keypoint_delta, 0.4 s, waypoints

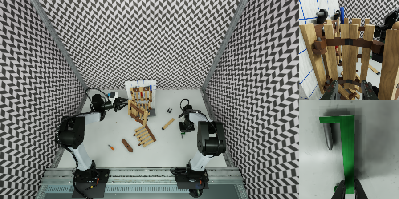R 251 870 398, 0 100 0, 100 0 0, 12. L -170 666 527, 97 0 24, 24 1 -97, 31. Camera 887, -1 77 63, 100 1 0

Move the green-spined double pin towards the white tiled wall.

R500503502511499501488499501 L500500500499500504501500496
